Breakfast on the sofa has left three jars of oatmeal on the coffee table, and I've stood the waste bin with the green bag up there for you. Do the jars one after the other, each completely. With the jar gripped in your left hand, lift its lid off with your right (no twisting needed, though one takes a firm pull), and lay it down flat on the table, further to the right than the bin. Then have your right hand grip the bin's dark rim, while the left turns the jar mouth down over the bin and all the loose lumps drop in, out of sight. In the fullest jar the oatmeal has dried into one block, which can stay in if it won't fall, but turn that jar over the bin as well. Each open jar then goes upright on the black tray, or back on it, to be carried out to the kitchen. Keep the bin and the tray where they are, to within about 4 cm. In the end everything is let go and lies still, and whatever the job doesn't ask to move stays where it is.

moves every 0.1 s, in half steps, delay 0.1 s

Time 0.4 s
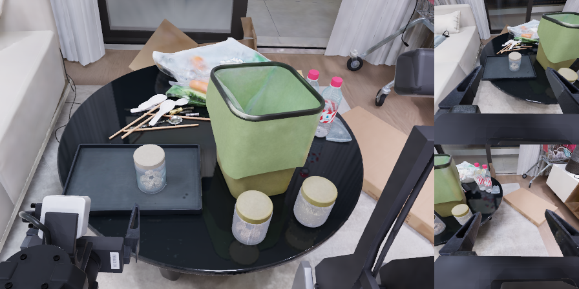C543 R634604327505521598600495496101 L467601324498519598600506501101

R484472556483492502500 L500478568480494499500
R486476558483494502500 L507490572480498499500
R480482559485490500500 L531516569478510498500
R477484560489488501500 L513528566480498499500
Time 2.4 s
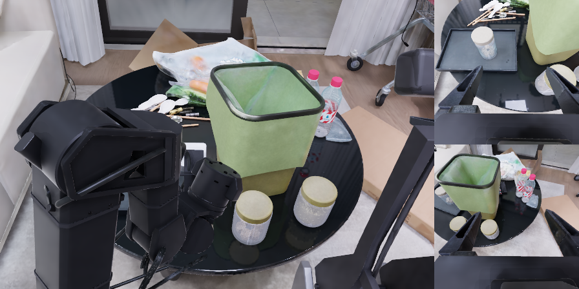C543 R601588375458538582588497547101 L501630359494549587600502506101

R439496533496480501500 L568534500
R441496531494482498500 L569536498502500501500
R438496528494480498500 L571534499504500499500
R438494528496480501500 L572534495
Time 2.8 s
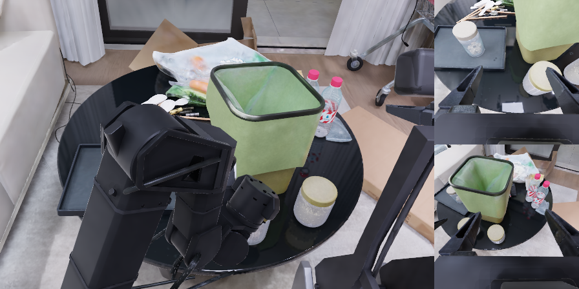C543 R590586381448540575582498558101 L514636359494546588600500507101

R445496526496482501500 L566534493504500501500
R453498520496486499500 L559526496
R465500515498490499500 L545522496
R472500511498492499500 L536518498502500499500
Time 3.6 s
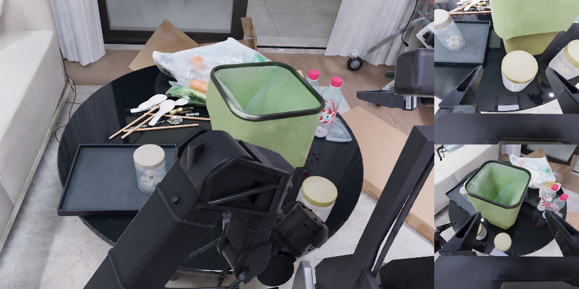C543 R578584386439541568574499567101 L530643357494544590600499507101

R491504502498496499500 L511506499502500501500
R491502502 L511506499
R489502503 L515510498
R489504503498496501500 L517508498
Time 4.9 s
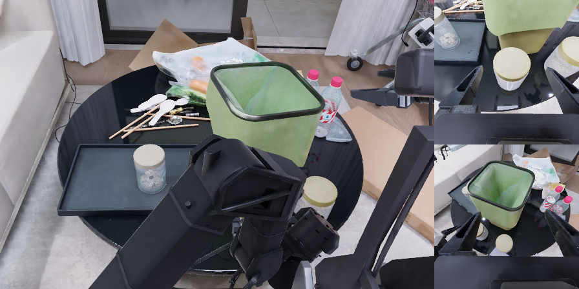C543 R576584387437542566572500569101 L533645357494543590600499507101

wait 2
L499522512
L499544527
L494562536
L491562539
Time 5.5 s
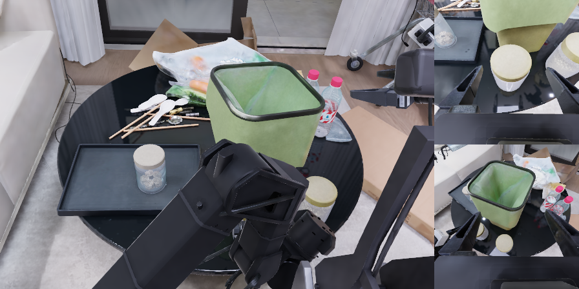C543 R576584387437542566572500569101 L533652360495543590600500506101

L493562540
L493560540
L493550533
L495538526
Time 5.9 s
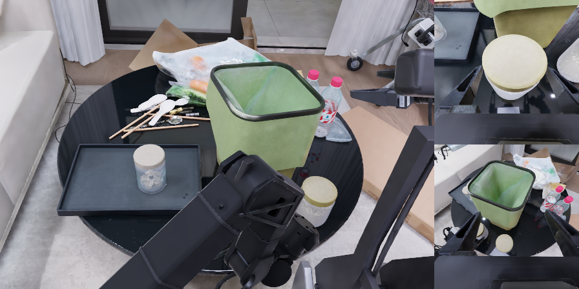C543 R576584387437542566572500569101 L532664367494543590600500507101

L498518516502500499462
L500504508502500499462
L499500504500500500475
L497500503500500500478
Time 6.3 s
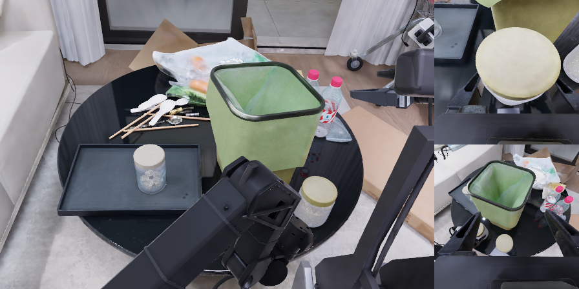C543 R576584387437542566572500569101 L533666368494543590600500506086

L499498504500500500478
L499498504500500500478
R499498498500496500500 L499472504
R495496496500494500500 L499446504
R493494494501490498500 L504422501494510498490
R490492491502486501500 L508412500491518495490
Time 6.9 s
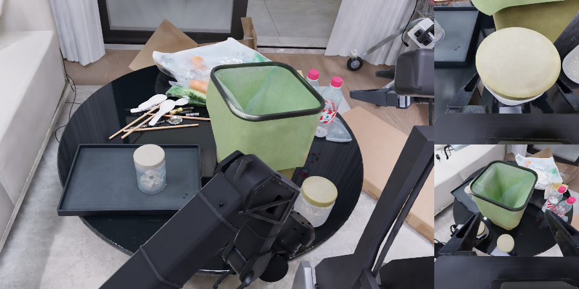C543 R574584386434542563569500572101 L533660368497546589600502502086

R495494495502492501500 L503436503495510495490
R495496495500490500500 L501452502492514498490
R490492491500484500500 L507456498483528502490
R487490488500478500500 L505444497481530501490
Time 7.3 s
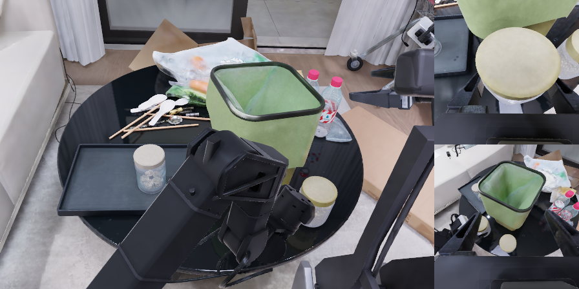C543 R572583383428542556562500579101 L534652367510556582599502486086

R483490485500476500500 L507434504484528498490
R483494485500476500500 L508438502483530502490
R482494483500474500500 L509438505485530502490
R484498483499474502500 L511432505489530501490
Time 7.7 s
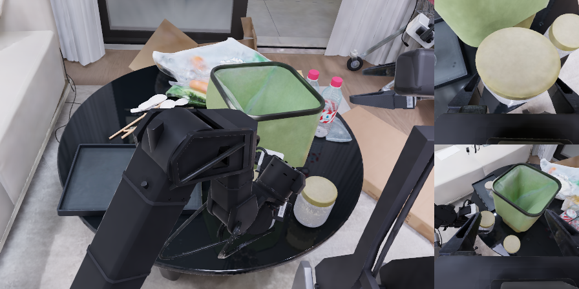C543 R568581379419542541546500589101 L535643365525568568593502464086

R483498485499474502500 L513430506491532502490
R483502485498474499500 L515430506492534500490
R481502484498474499500 L514430508494534500490
R481504484500474500500 L512428508498534501490
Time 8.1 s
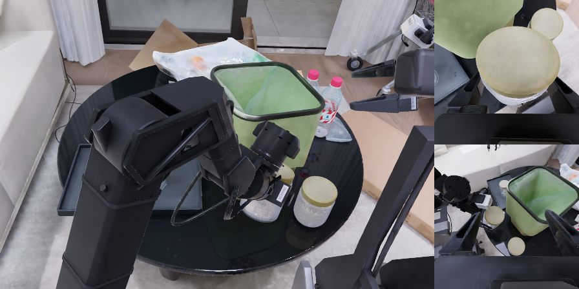C543 R564581375412541525528501596101 L538634364538576553581500441086

R481506484500474500500 L513428506498534499490
R481508484498474501500 L515428504501536498490
R480508484498474501500 L515428506501536498490
R478512483498474499500 L513428504502536499490
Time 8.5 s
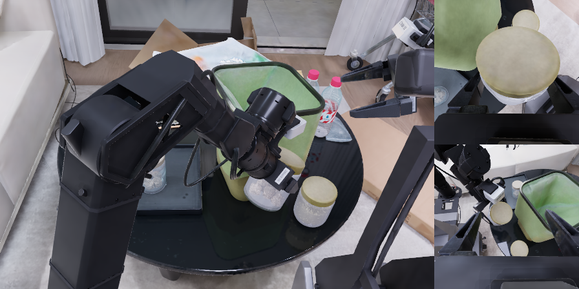C543 R561582372409541508509501600101 L540624363549579537562499421086

R478512483498474499500 L513428506502536499490
R486508490498484499500 L509448507503520497490
R491508495498490499500 L510454509505516495490
R492506492499488502500 L508460500502522499490
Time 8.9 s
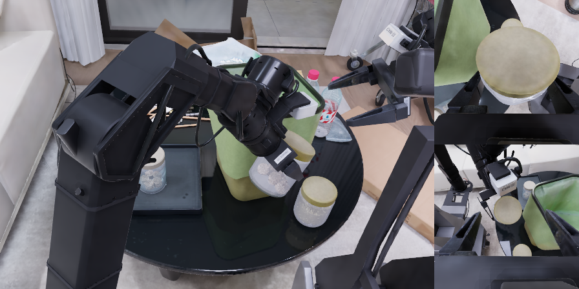C543 R558584369409542496497502600101 L541615363555579527545499411086

R490504491499488502500 L510456503503522497490
R493506494500492500500 L509464507503514497490
R495504496500492500500 L505470504503510497490
R495502495500492500500 L506474502503512497490
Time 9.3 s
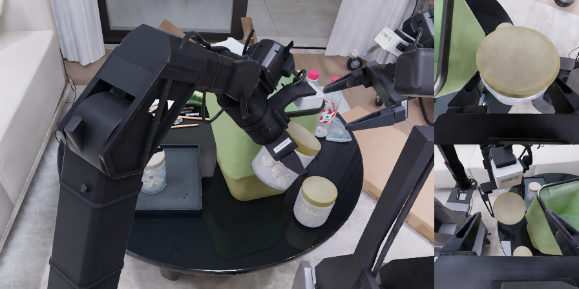C543 R556586368410541490490502599101 L542610363558579520534499406086

R493504496500494500500 L506474502503512497490
R493504494499494502500 L505474504503510497490
R493502494499492502500 L506474502502510499490
R495504495500492500500 L506474502503510497490
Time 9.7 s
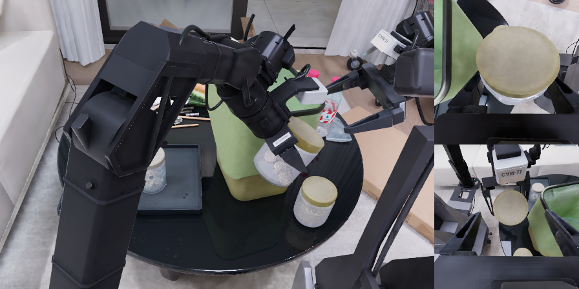C543 R555586367410541486485502599101 L543607363559579516527499404086

R497502497 L506478502503506497490
L503484503
L501490502
L501490502
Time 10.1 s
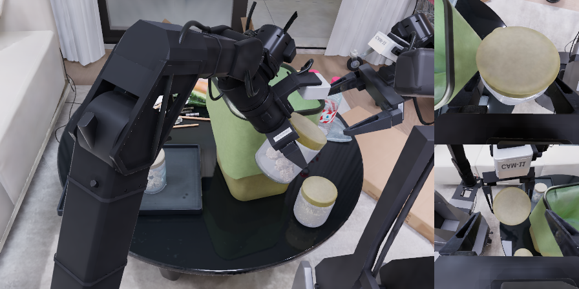C543 R555587366410541484484503599101 L543606363560579514525499403086

L502490501
L502490501
L501490502
L502492501
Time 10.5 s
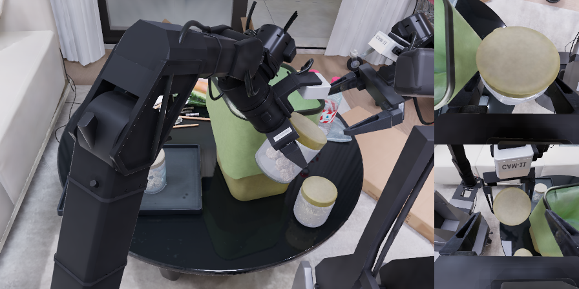C543 R555587366410541484483502599101 L543605363560579515525499403086

L502496501
hold
hold
hold
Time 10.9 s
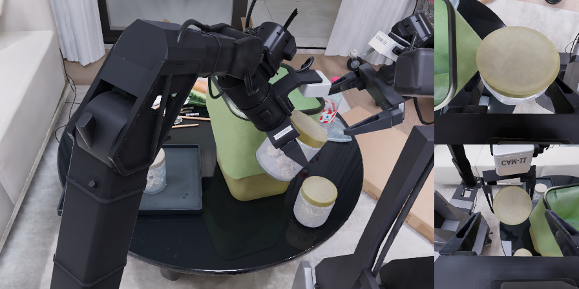C543 R555587366410541484483502599101 L544604363560578515525500403086

R482512497
R466524495
R457532490
R459532491
R475520493
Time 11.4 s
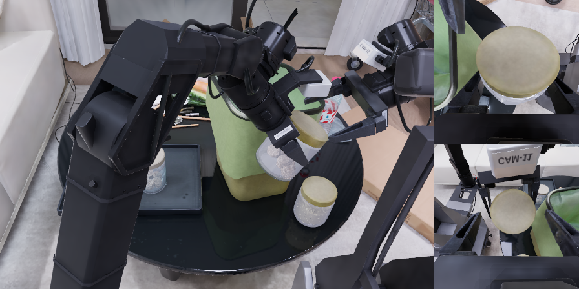C543 R547591365410541483483502598101 L544604363561578515525500403086

R483516495
R482516497
R486514498498500499460
R494508498498500499460
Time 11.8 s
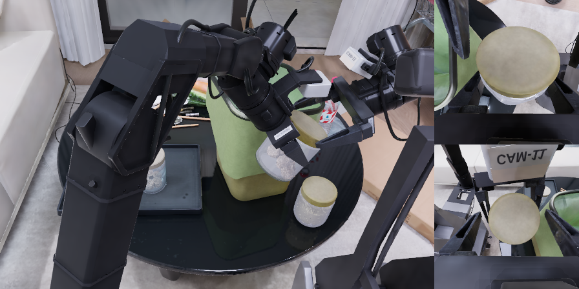C543 R544593364410540483482502598088 L544604363560578515525500403086

R499504502499500498471
R501504502501502498478
R499504502500502500478
R502504501500500500478
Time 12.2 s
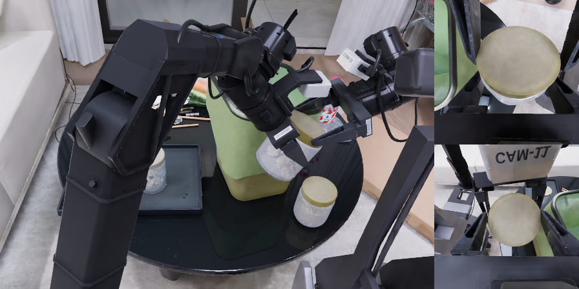C543 R544594364410540483482502598082 L544605363560578515525500403086

R508490502
R511476505
R514466508
R516464509
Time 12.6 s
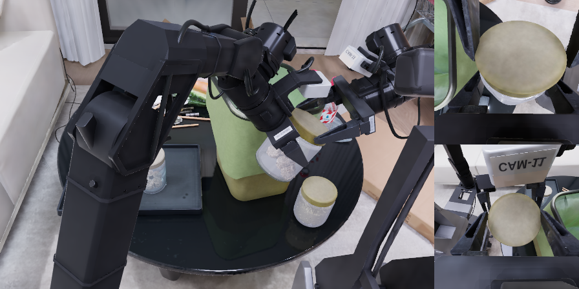C543 R546590364411541482482503598082 L544605363560578515525500403086

R511478505
R503492503
hold
hold
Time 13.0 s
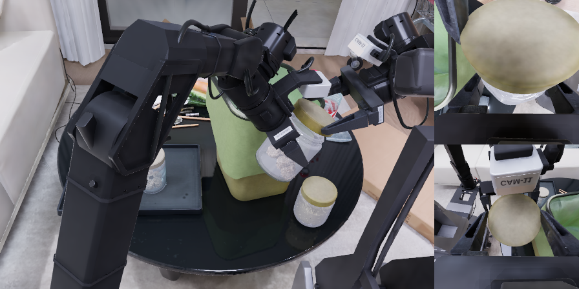C543 R547588365410541483482502598082 L544605363560578515525500403086

R524504504
R547510509
R562522517499506496490
R562530517499510496490
R560536517500510494490
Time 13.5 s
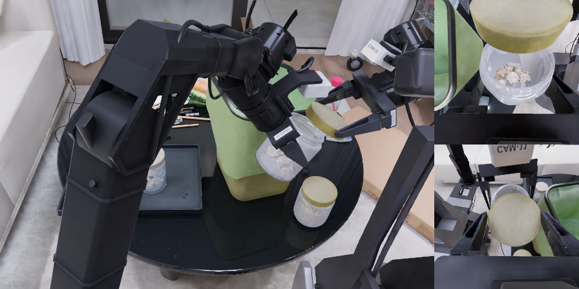C543 R557593367411543484484503599082 L544605363560578515524500403086

R555540517500512492490
R553544519502512492490 L499492502501500498490
R551546516502512492490 L498484506502498494490
R553546517500514492490 L498478508500498492490
